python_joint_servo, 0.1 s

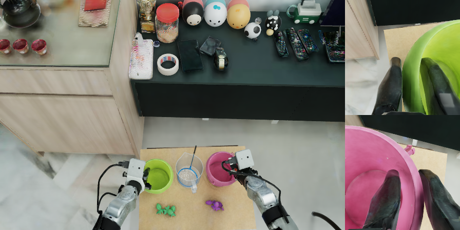R joints -52 -47 38 26 63 25 -5, 407 -182 255, 76 18 -62, 22 -98 -2, 19. L joints -49 44 -39 18 -69 24 15, 400 138 256, 75 -23 -62, -28 -96 1, 18. Camera 59 32 1295, 46 -1 -89, -5 -100 -2
right.servo_j([-0.904, -0.823, 0.669, 0.455, 1.098, 0.433, -0.090])
right.gripper.move(0.019)
left.servo_j([-0.847, 0.764, -0.686, 0.312, -1.210, 0.420, 0.259])
left.gripper.move(0.018)

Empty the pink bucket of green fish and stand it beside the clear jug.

right.servo_j([-0.913, -0.814, 0.680, 0.487, 1.078, 0.427, -0.079])
right.gripper.move(0.000)
left.servo_j([-0.850, 0.765, -0.690, 0.319, -1.202, 0.417, 0.262])
left.gripper.move(0.000)
